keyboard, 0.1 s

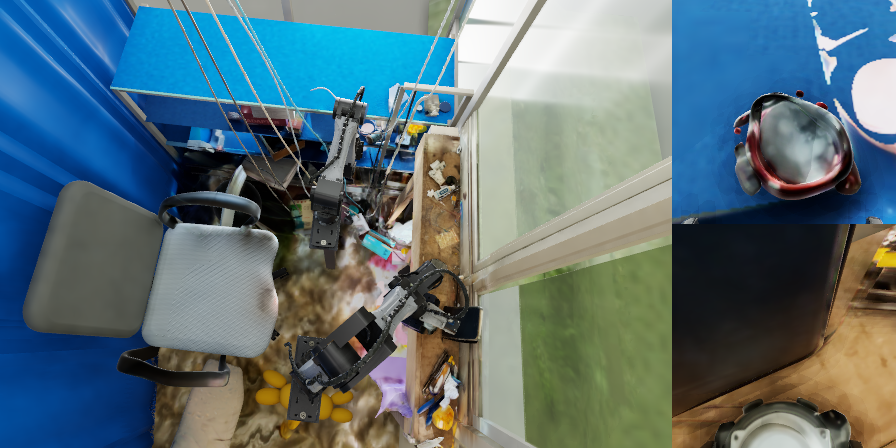R 258 1054 37, 51 78 -35, -52 -4 -85, 58. L 54 1322 743, 9 62 78, 99 0 -11, 73. Camera 1335, 0 96 29, 100 0 0

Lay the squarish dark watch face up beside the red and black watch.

R> a1 r9 w9 i3 q2 x40 L> a1 r13 s14 k2 z21
